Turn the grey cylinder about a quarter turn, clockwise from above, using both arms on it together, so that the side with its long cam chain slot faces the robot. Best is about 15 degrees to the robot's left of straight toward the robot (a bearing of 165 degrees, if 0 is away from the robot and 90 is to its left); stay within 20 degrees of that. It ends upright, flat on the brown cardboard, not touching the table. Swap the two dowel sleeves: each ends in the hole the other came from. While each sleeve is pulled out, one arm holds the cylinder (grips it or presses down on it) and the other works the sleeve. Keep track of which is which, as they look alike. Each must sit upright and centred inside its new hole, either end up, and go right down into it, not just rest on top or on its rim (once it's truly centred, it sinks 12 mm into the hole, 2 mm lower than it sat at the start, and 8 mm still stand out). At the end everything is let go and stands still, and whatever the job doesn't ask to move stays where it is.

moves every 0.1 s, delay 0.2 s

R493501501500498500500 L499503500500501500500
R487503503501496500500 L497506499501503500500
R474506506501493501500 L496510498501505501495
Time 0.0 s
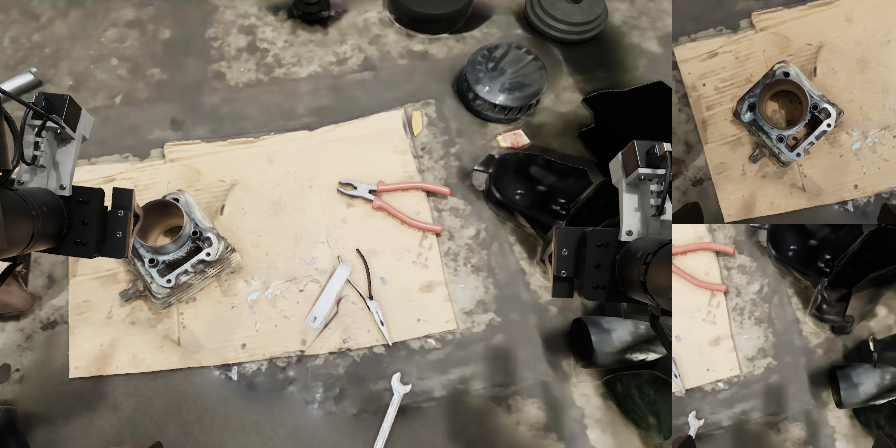C567 R568633296505590543600498493092 L433633311506588547599499488092

R463507508502490501500 L494509498503507501495
R466503508504492501500 L497502499505507500500
R466502509506493501500 L498501499507509500495
R465501509507493502500 L499502500508510500495
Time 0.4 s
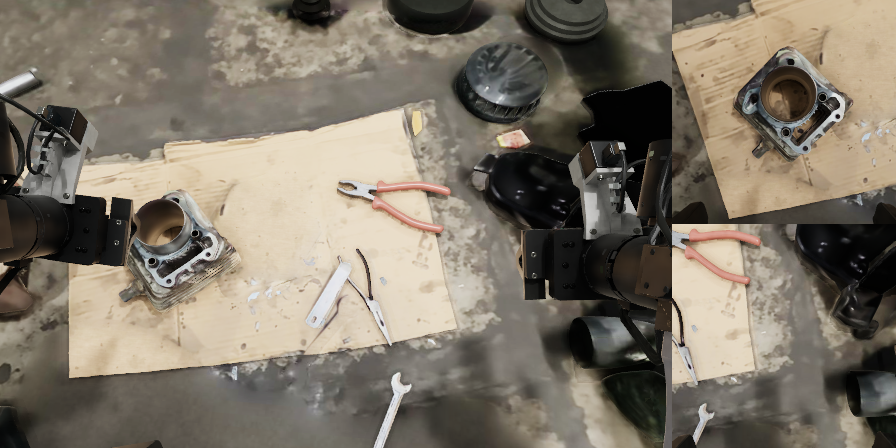C567 R557637298498591541600500506092 L430639310506590543599500485088

R460501510507491502500 L498506499507511500500
R473497509506495502500 L500501501507509499500
R473498510506495502500 L499502501507511499495
R469500511506494502500 L499505500507512499495
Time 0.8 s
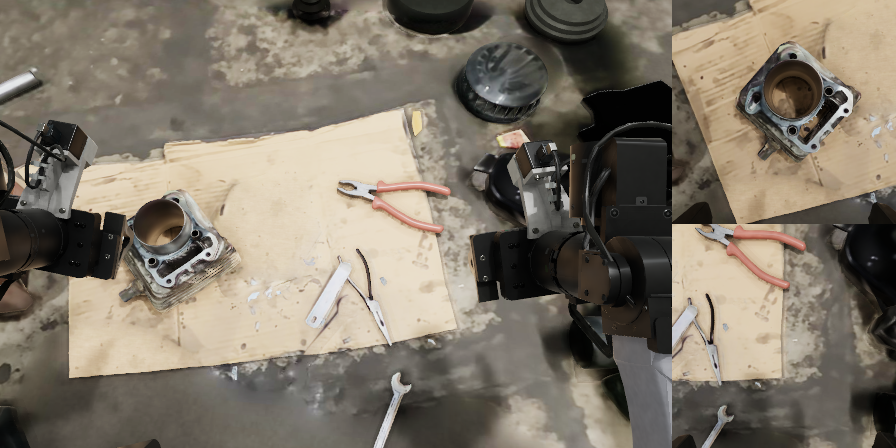C567 R546640301491590542598501517092 L428643309508589544598501479083

R459504512506491502500 L497509498507513500500
R471503510505494502500 L501504500507511500500
R471503512505495502500 L500503501508512500494
R468505514504494502500 L499504501508513500494
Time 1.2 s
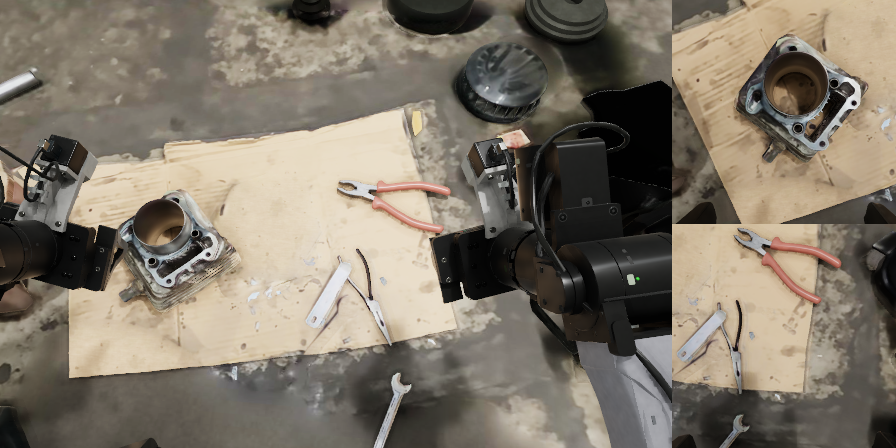C567 R535641302486589544596502528092 L426648308512589544596502471079

R457508515504491502500 L497509499508513500500
R469506513503494502500 L500504500507511499500
R470505514504494502500 L501503501508512500494
R467504514504493502500 L500504501509513500494
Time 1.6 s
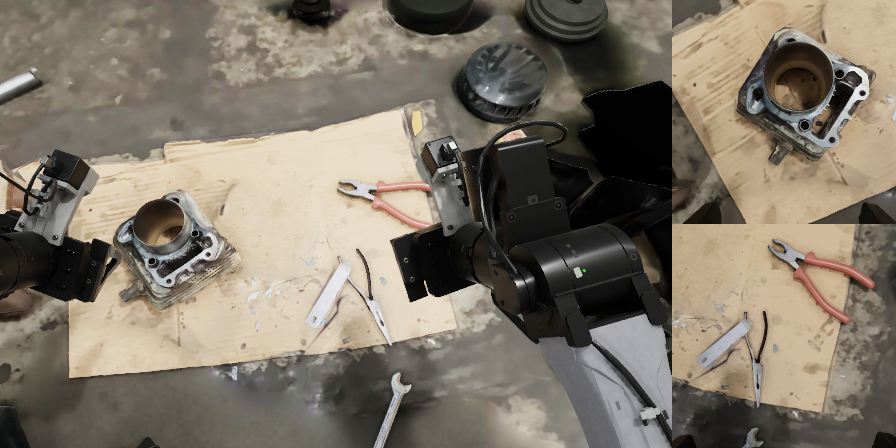C567 R525643305481588544593502537092 L423653307515588545593503463073

R456507514504490503500 L498509499508514500500
R467505512504493502500 L500504500507511499500
R467503513504493503500 L501503501507512499494
R464503513505492504500 L500506502507513499494
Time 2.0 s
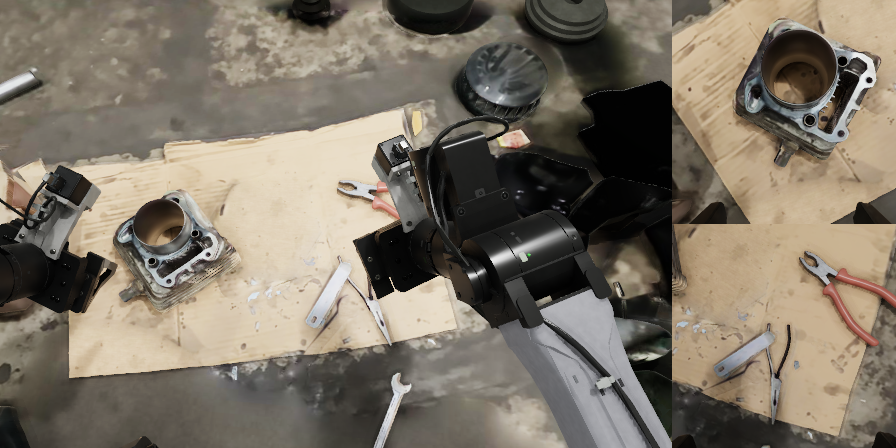C567 R514646308476587542589502546092 L421657306518587546589505456068

R455505514504490504500 L498513499506514499500
R465501512504492503500 L500509501505511499500
R464499513505491504500 L500510502505512498495
R460495514507490505500 L499511502506512498495
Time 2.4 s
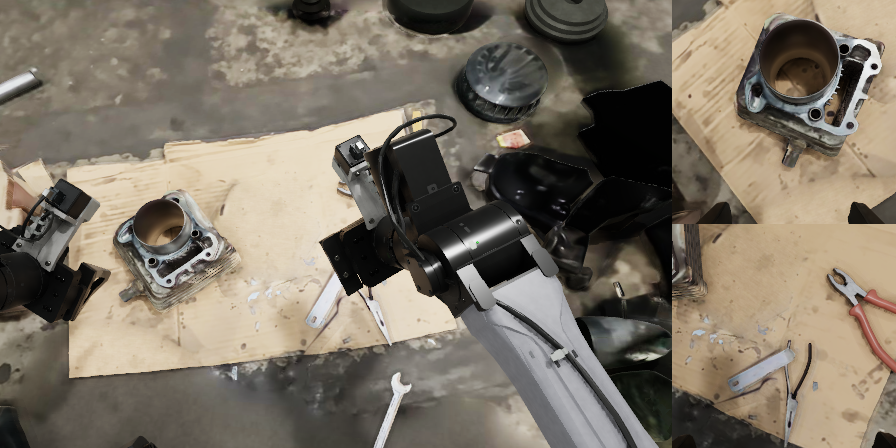C567 R505650310472587540584502553092 L419661305521586546585508448062

R450494516507487506500 L497516500506513498500
R459492513506489506500 L501511500505511497500
R459492513506489506500 L501510501505512498494
R456492513506488506500 L500511501506512498494
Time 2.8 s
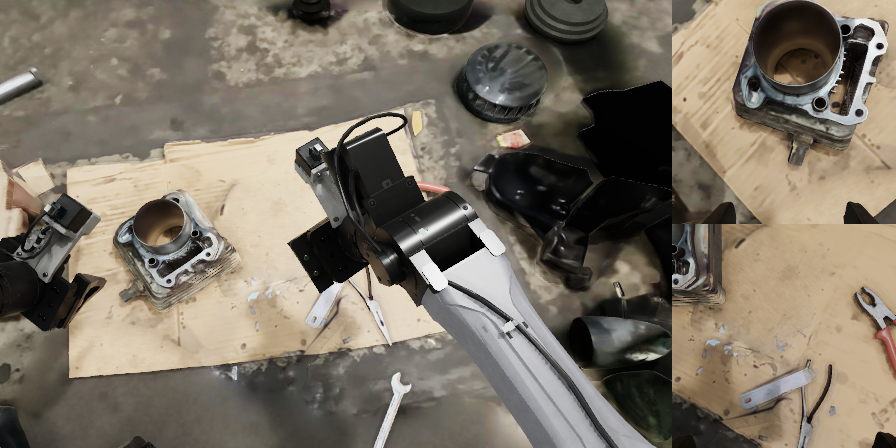C567 R495654313468587538579502561092 L416666305524586546580509441058

R447493514507486507500 L498516499505513497500
R457493510506488506500 L500511500504510497500
R459494510505488506500 L501510501505510497495
R455492511505487507500 L502511501506511497495
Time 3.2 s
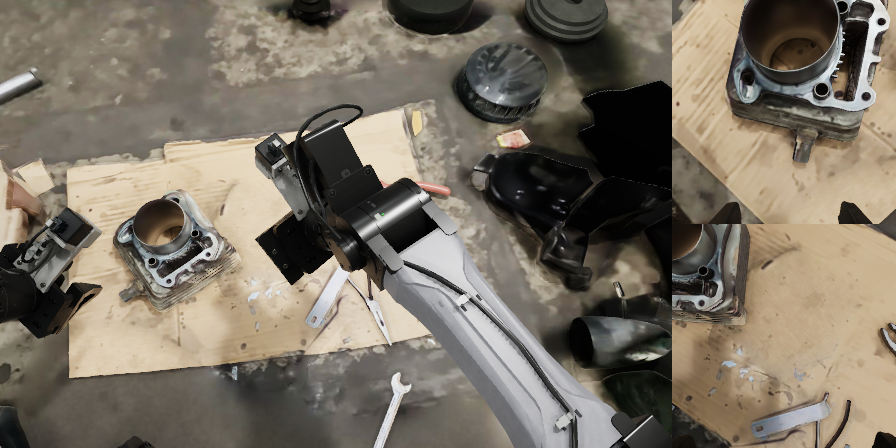C567 R484656316463585537573502569092 L414670304527585545574511434052

R447494513506485507500 L501515499505511497500
R457495508505488506500 L502511500504509496500
R457496507504488506500 L504510501504509497500
R455494509505487507500 L504511502505509496500
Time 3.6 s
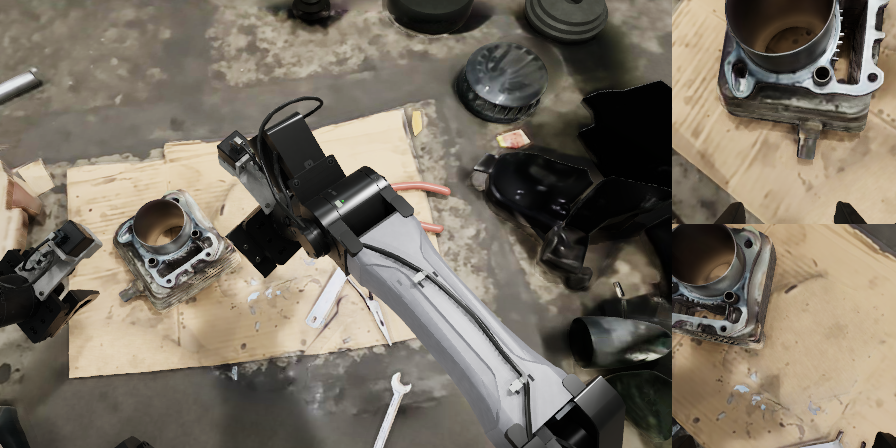C567 R474658320458584534565501576092 L412675303530585544568513428048

R447494511505485507500 L504515501504509496500
R458496506504488506500 L505511501504506495500
R457498505503487506500 L506510502504506496494
R456498505503487506500 L507511503504505496494
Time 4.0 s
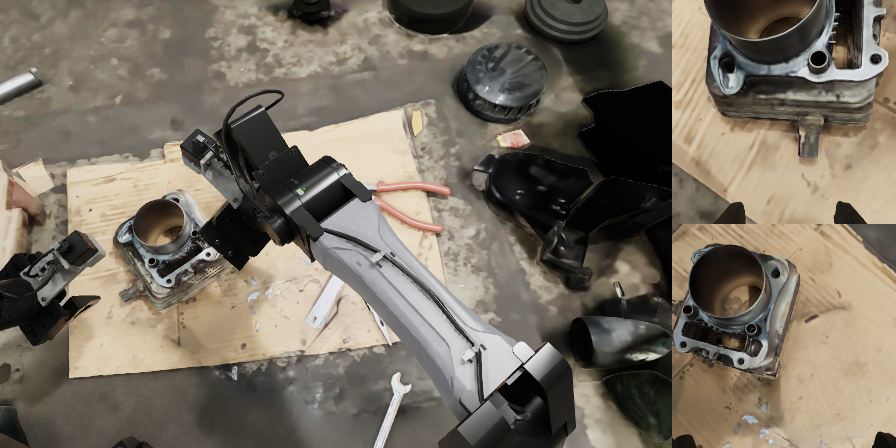C567 R463660323453582532557501582092 L411680304532584543563515424048

R450499508504485506500 L508514503503505495500
R452508504503486504500 L510515504503504495500
R458513501501487503500 L511513506503503495500
R465513500501490503500 L512511506503502495500
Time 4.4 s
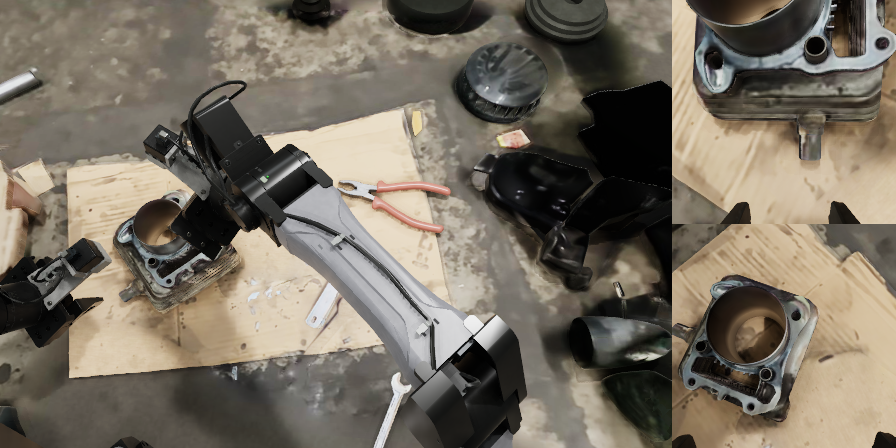C567 R451661327448580529548500588092 L411684304533584543560516422043

R475507499500492503500 L512506506503502495500
R480506498500494503500 L512504505502502494500
R481505499500495504500 L512504505502501494500
R482506498500496503500 L513505504501501493500
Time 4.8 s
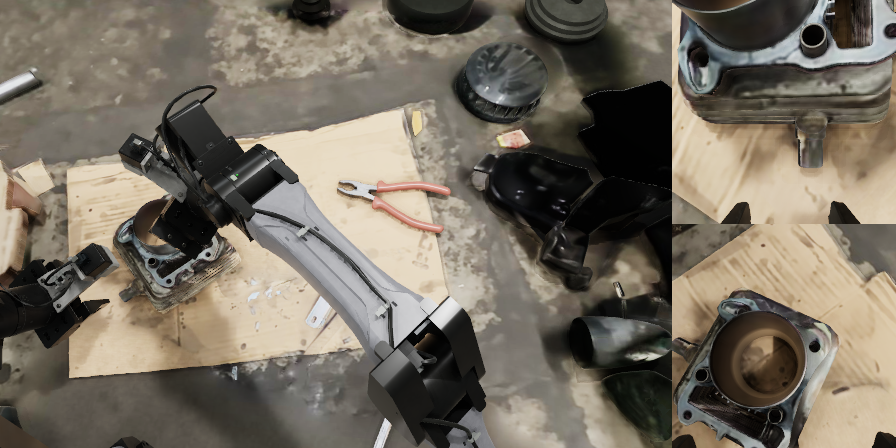C567 R445667329446580526543499590092 L411688305532584544559519421043

R481507499501496504500 L513505503501500493500
R481504499501496504500 L512503503501500493500
R482501500502496505500 L512502502501500493500
R482503500502497504500 L513502502500500493500
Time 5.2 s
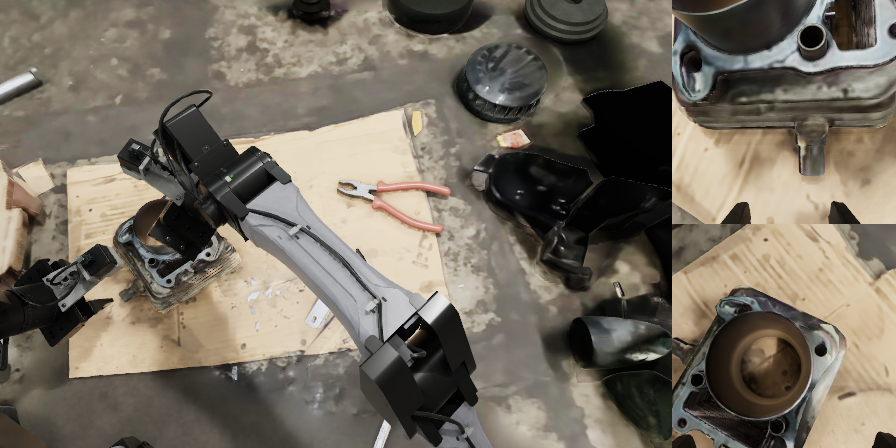C567 R443670329446581525542500591092 L412689306532584544558519421043

R482504501501497504500 L514504502500500492500
R482506500501497504500 L514505502500499492500
R484503500501497504500 L512504501500499492500
R486498500502497504500 L512501501500499493500
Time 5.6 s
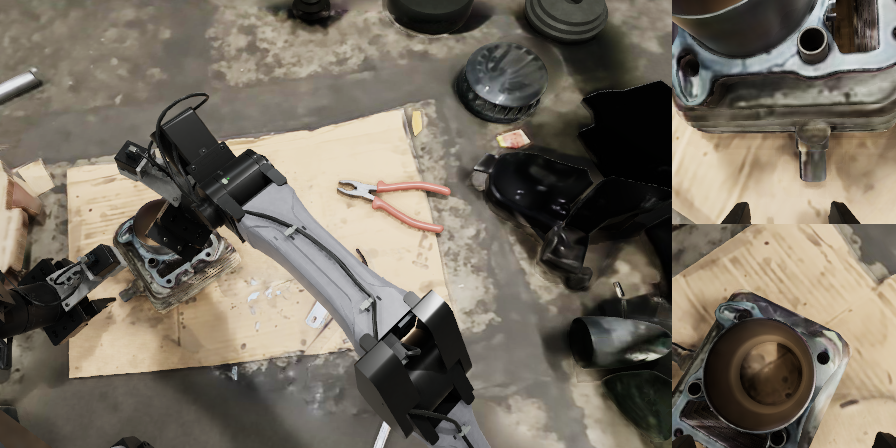C567 R442672329446581525542500591092 L413690306532584544558519421043

R486496499502497504500 L511499501500500493500
R487497499501497504500 L511499501500500493500
R487497499501497504500 L511499500500500493500
R487497499501497504500 L510499500500500493500
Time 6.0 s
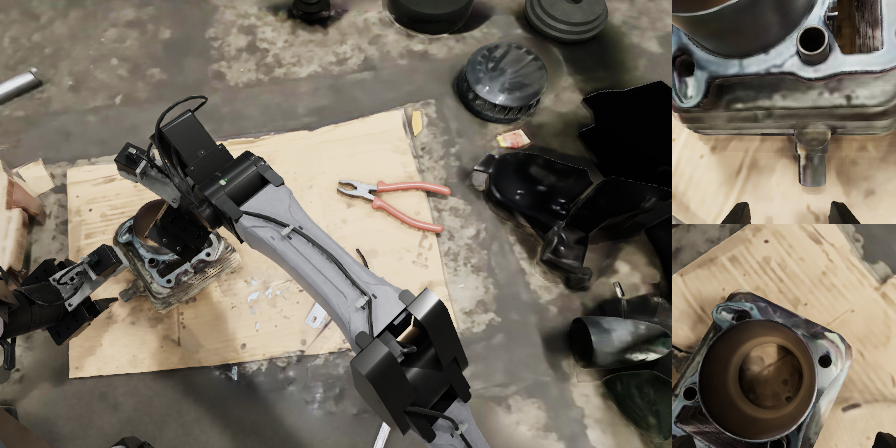C567 R441673329446581525542500591092 L413691307533583544558519421043

R489497499501498504500 L507500500500500495500
R492496499501498503500 L505500499499500496500
R495496500 L504500498
R498498500 L503500497
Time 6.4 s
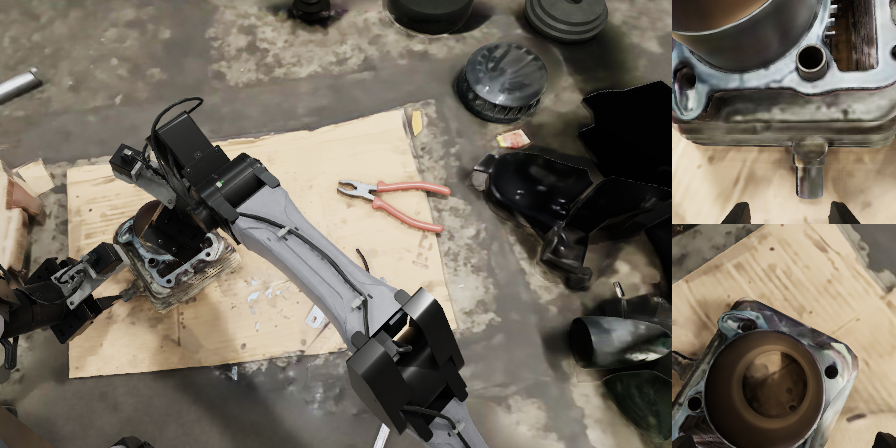C567 R439673329444579524540500592092 L415691307536581545559518421043

L502500497
L501500497
L501500498
hold
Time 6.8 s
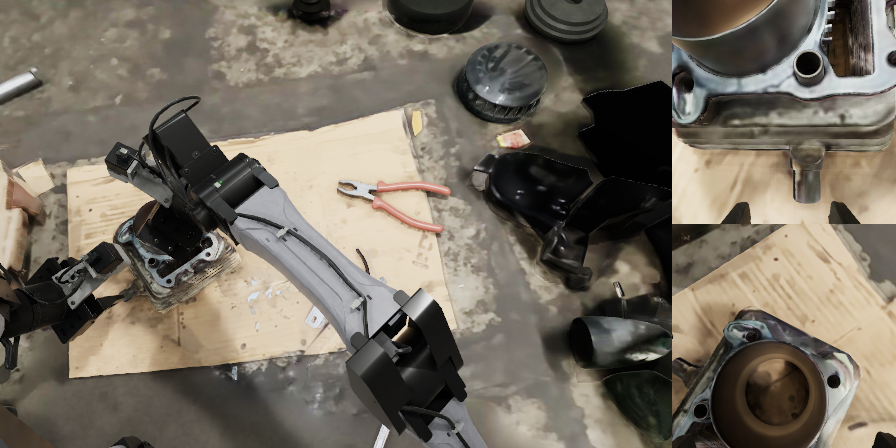C567 R438672329442578525540500592092 L415691307537581545559516421043

hold
hold
hold
hold
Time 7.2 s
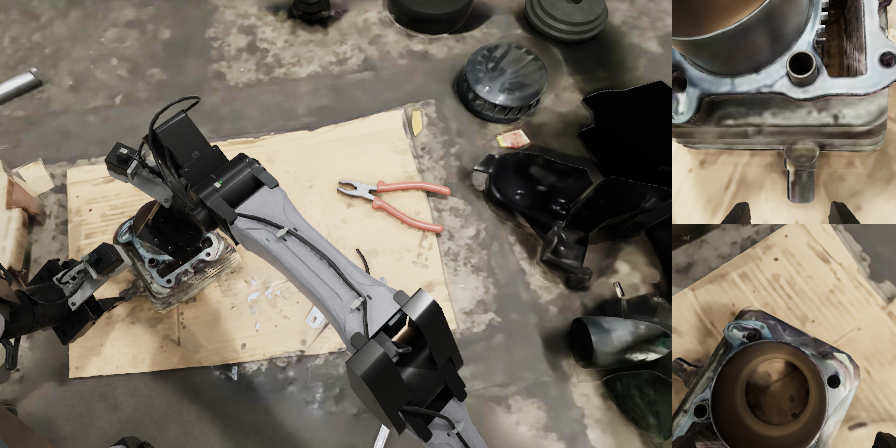C567 R438672329442578525539500592092 L416691306538581544559515421043

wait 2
R497504500 L499504504501500502500
R494507500 L499508507503500503500
R488511500500499499500 L501515508503500503500
R484511501 L501521508502500503500
R483509502501499501500 L499521507502499503500
R486507502 L496519507502499503500
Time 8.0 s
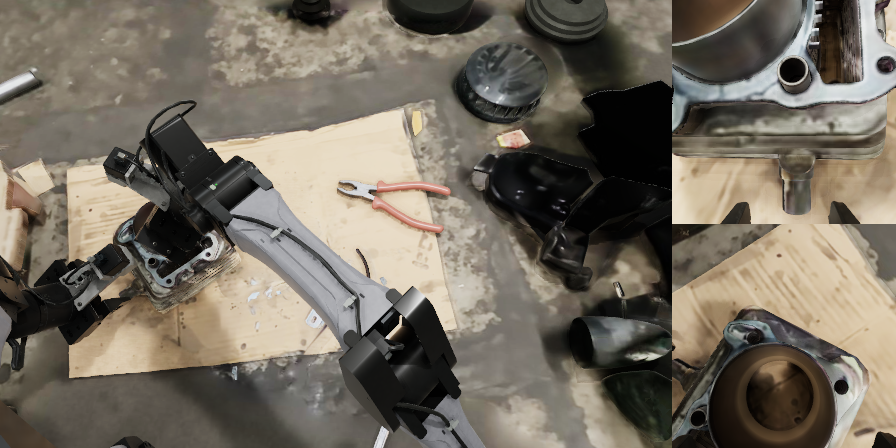C567 R435676329443578523538501592092 L418694307539581543558515420043

R491503503 L494513506503499504500
R495502504 L494511505502499503500
R498503503 L495510503502499503500
R499505503501501501500 L496511502
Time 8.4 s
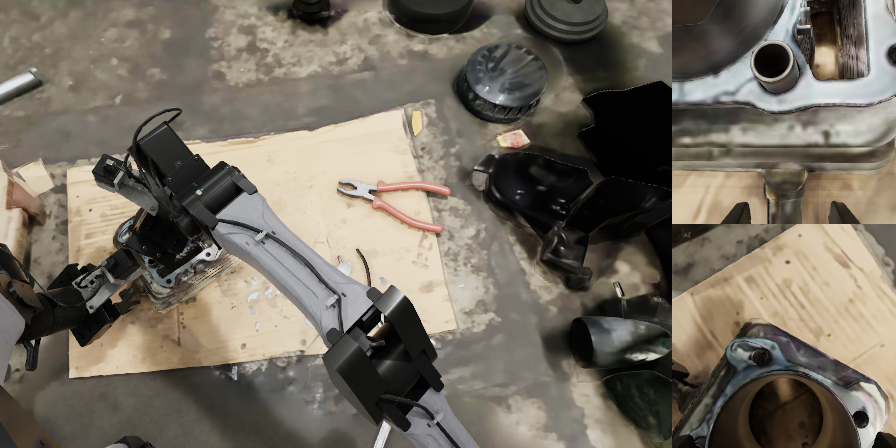C567 R431679329442578522537500593092 L418698307539581543559514420043

R500509502 L497509501
R502513500 L496506503
R503512499499501499500 L495503504501499503500
R502505499 L495503504
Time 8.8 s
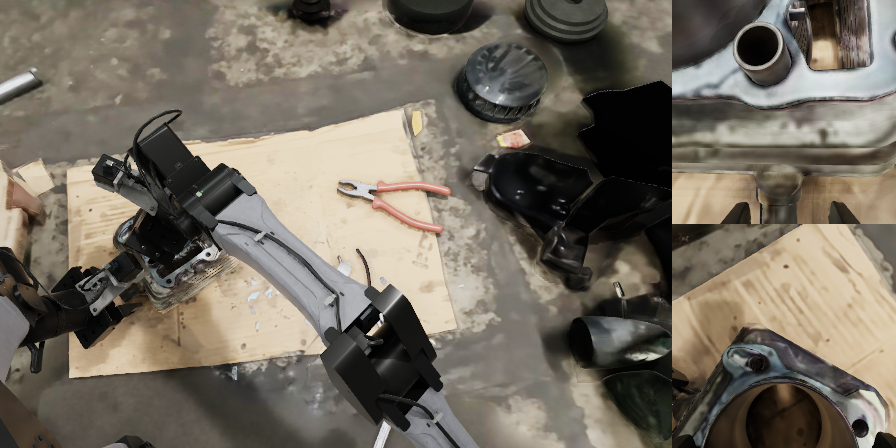C567 R431681330442578523537500593092 L419700307539581543559514420043

R501499501 L495503503
R502499500 L494503503502499503500
R503499499 L495502503501500503500
R503499499 L496503501
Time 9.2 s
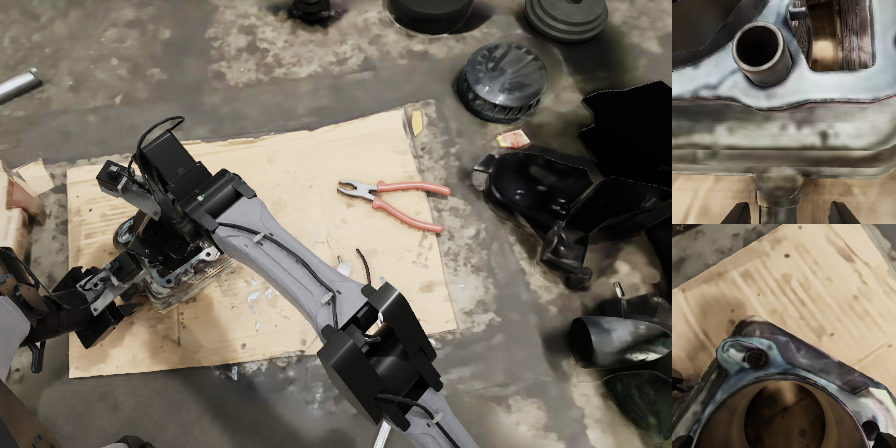C567 R431683330442578523537500593092 L419701307539581544559514420043

R503498499 L497502500
R502495500 L498501499
R501493501
R501493501
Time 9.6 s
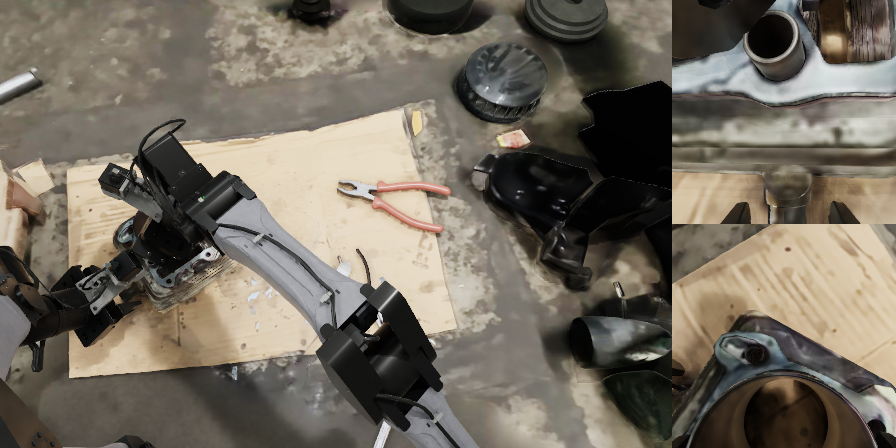C567 R431684329442579522537501593092 L418701308538582544559516421043

R502493501
R501493500
R501493500
R501493500
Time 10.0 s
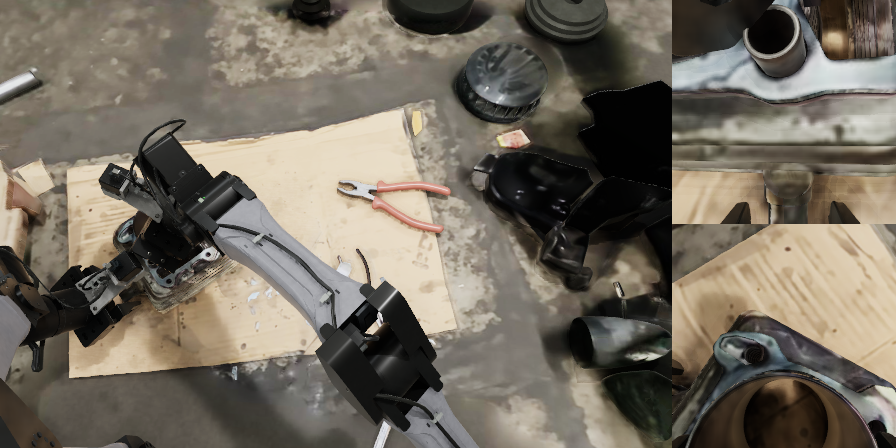C567 R431684329442579522537501593092 L418701308537582544559516421043

R501493500
R501495500
R501497500
hold
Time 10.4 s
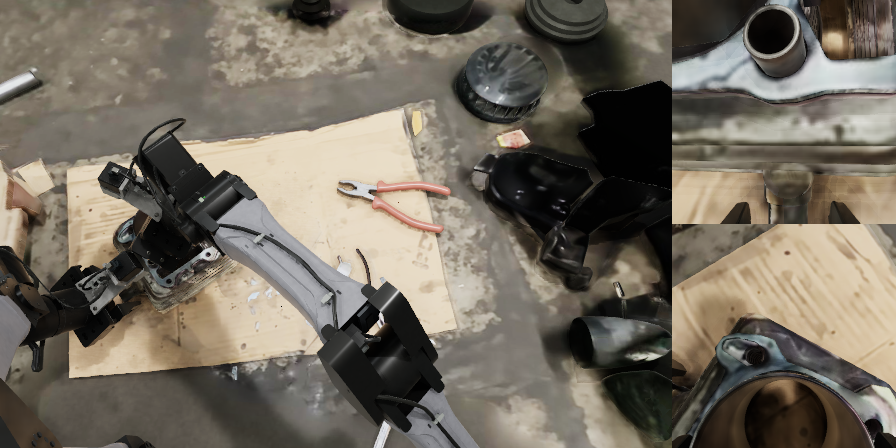C567 R431683329442578523537501593092 L418701308537582544559516421043

R501502500
R501502500
R501502500
R501502500
hold
R501502500
R501502500
hold
R501502500
R501502500500500499460 L500500501501500500460
R501502500499500499460 L500500501501500500460
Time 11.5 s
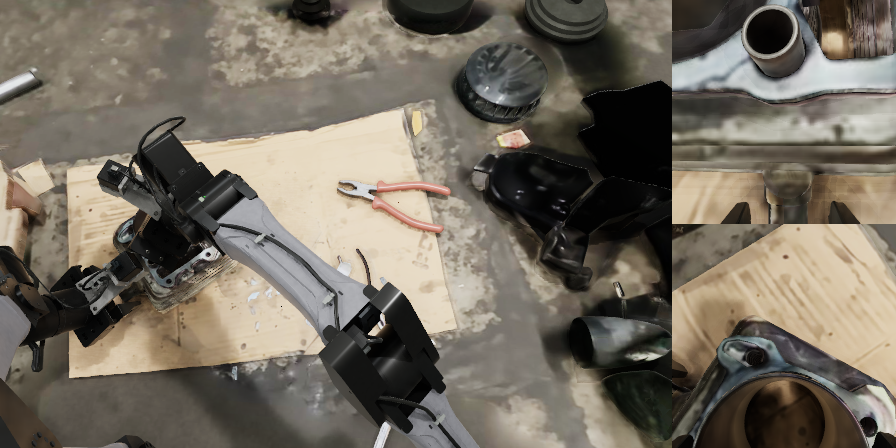C567 R431682330442578523537500593092 L418701308537582544558516420043

R501501500500500499460 L501500500500500500477
R501501501500500499460 L501500500500500499477
R501501501500500499460 L501500499500499499477
hold
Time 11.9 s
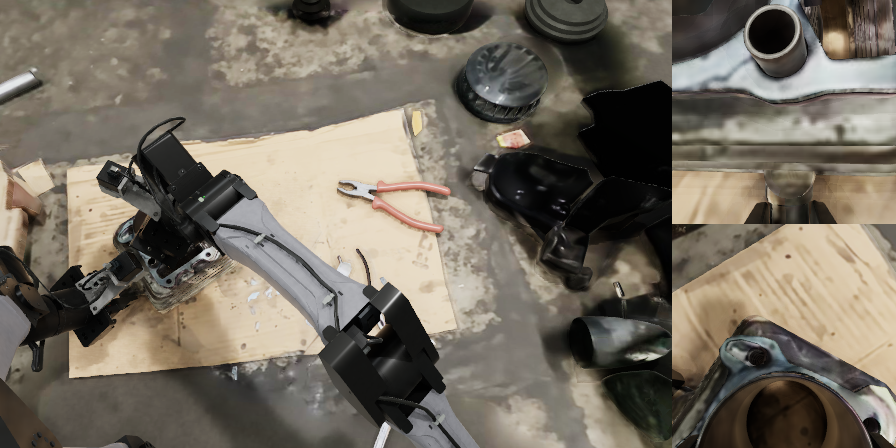C567 R431682329442578523537501593081 L418701308537582544558516420023

hold
hold
hold
hold
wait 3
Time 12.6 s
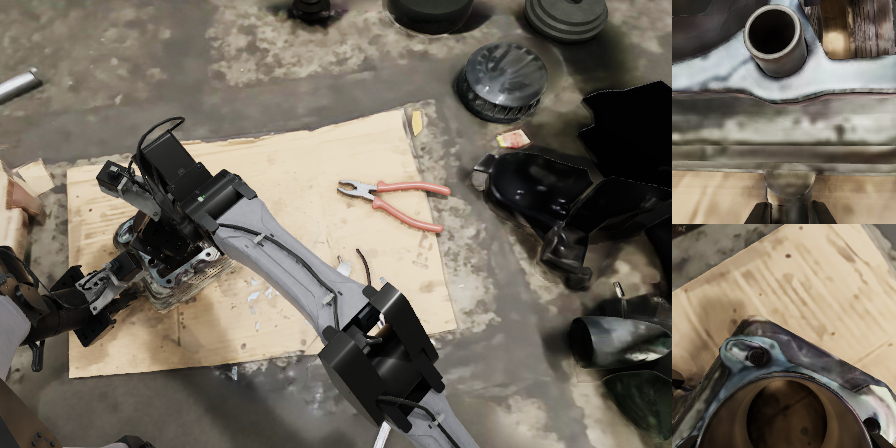C567 R431682329442578523537501593082 L418701308537582544558516420023

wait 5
R500488501 L501490500
R499476501501500501490 L500480500500500500490
R499465501 L499469501
R498454501502500504490 L499459501
